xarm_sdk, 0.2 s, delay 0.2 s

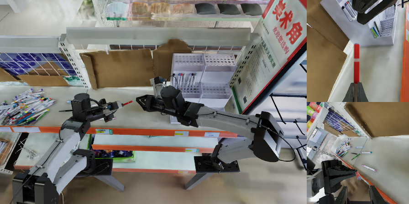R 231 50 254, 50 80 -33, 44 -56 -70, 33. L 236 149 199, 51 -80 -33, -82 -32 -48, 7. Camera -195 -2 888, 54 0 -84, -2 -100 -1
right.set_servo_cartesian([230.8, 50.2, 254.2, -115.3, -39.3, -15.4])
right.set_gripper_position(309)
left.set_servo_cartesian([236.0, 148.5, 198.8, -124.5, -54.4, -118.4])
left.set_gripper_position(64)

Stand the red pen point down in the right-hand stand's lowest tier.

right.set_servo_cartesian([235.4, 86.7, 226.2, -116.6, -37.5, -11.9])
right.set_gripper_position(313)
left.set_servo_cartesian([231.1, 134.4, 208.1, -123.7, -57.8, -122.6])
left.set_gripper_position(0)
